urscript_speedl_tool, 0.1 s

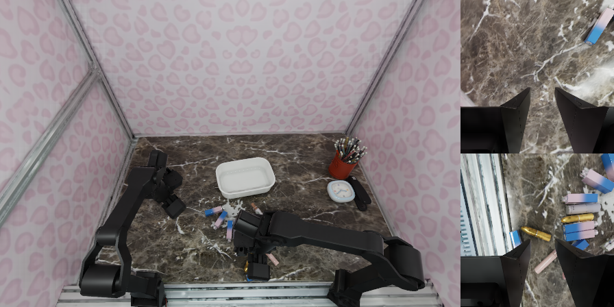R 69 773 229, -23 97 6, 9 -4 100, 32. L -234 753 405, 1 97 25, 72 17 -67, 32. Camera 884, 0 77 64, 100 0 0

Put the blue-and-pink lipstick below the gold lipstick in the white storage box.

speedl(in_tool([-0.088, -0.151, 0.135, 0.21, -0.64, -0.68]), a=5) # right
rq_move(159) # right
speedl(in_tool([0.000, 0.000, 0.000, 0.00, 0.00, 0.00]), a=5) # left
rq_move(161) # left
